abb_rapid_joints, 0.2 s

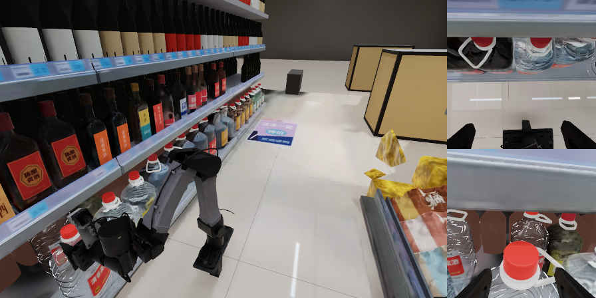R joints 69 95 47 49 76 -4, 279 -22 245, 99 -11 -1, -11 -99 8, 68. L joints 20 62 92 -91 11 18, 197 349 326, 50 -1 -87, -1 -100 0, 92. Camera -249 267 718, 32 -85 -43, -94 -35 0
T_ROB_R: MoveAbsJ [69.4,95.3,47.0,48.8,75.5,-4.3], vmax, fine, tool0;
T_ROB_R: g_MoveTo 68.3;
T_ROB_L: MoveAbsJ [19.7,62.2,92.4,-90.9,11.2,18.0], vmax, fine, tool0;
T_ROB_L: g_MoveTo 92.0;

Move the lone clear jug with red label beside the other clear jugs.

T_ROB_R: MoveAbsJ [67.7,97.2,49.9,50.5,74.8,-4.0], vmax, fine, tool0;
T_ROB_R: g_MoveTo 68.2;
